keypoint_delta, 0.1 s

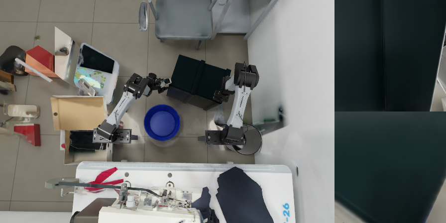R 11 1302 417, 83 51 23, 25 4 -97, 41. L 384 1270 296, 8 100 -4, 94 -9 -32, 0. Camera 1705, 0 99 16, 100 0 0

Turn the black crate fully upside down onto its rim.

R523476501517486483505487490 L500508494491501502491499502
